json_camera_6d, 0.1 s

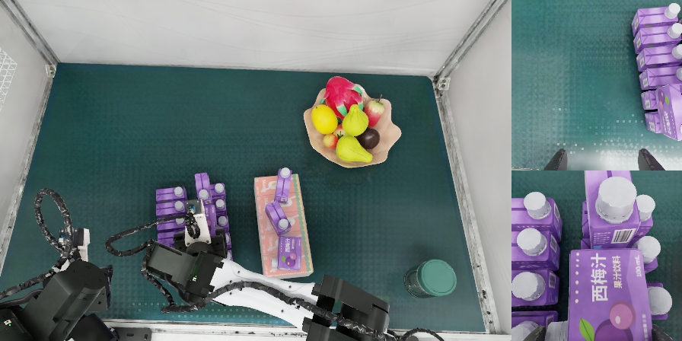R -122 139 840, -8 -34 94, 99 -11 4, 63. L -303 189 695, -4 -20 98, 100 -3 4, 49. Camera 907, 2 -39 -92
{"right": {"position": [-0.122, 0.139, 0.840], "rotation": [-0.086, -0.935, -0.344, 0.993, -0.108, 0.045], "gripper": 0.063}, "left": {"position": [-0.303, 0.189, 0.695], "rotation": [-0.021, -0.979, -0.204, 0.999, -0.030, 0.038], "gripper": 0.049}}

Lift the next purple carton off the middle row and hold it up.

{"right": {"position": [-0.122, 0.139, 0.840], "rotation": [-0.086, -0.935, -0.344, 0.993, -0.108, 0.044], "gripper": 0.051}, "left": {"position": [-0.303, 0.189, 0.695], "rotation": [-0.021, -0.979, -0.204, 0.999, -0.030, 0.038], "gripper": 0.049}}
